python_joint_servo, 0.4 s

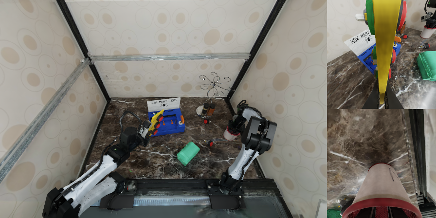R joints -23 113 83 -59 0 0, 342 -450 60, 1 -1 -100, -39 -92 0, 20. L joints -33 49 31 -8 2 10, 263 128 212, 74 -51 -43, -62 -77 -15, 8. Camera -135 40 883, 65 1 -76, 0 -100 -1
right.servo_j([-0.408, 1.973, 1.452, -1.024, 0.000, -0.002])
right.gripper.move(0.020)
left.servo_j([-0.573, 0.855, 0.547, -0.137, 0.034, 0.179])
left.gripper.move(0.008)

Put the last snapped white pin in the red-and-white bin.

right.servo_j([-0.408, 1.950, 1.510, -1.108, 0.000, 0.001])
right.gripper.move(0.021)
left.servo_j([-0.682, 0.865, 0.605, -0.190, -0.017, 0.495])
left.gripper.move(0.000)
